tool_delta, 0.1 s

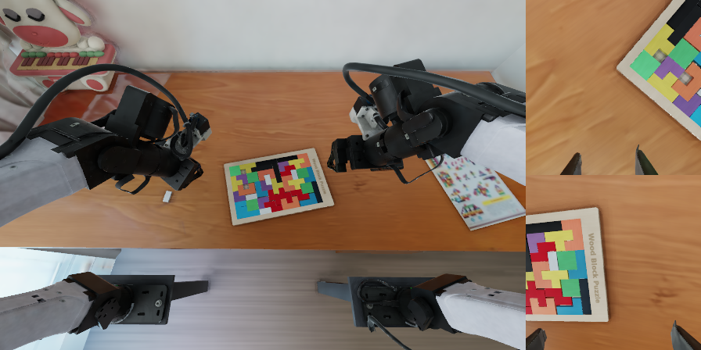R 195 438 232, -16 96 25, 98 13 12, 92. L -167 460 229, 24 91 33, 79 2 -62, 37. Camera 558, 0 91 42, 100 0 0

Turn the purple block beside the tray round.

R503535487502504493499 L514525524492500517499
